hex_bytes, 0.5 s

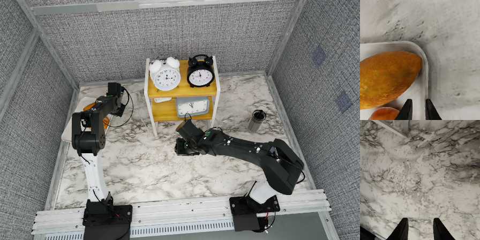R -24 882 413, -46 85 26, 89 44 16, 29. L -381 963 686, -34 84 42, 89 44 -15, 16. Camera 997, -2 84 54, 100 2 0

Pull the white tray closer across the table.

800800800800800800B1B8028058028017E57EFFFF
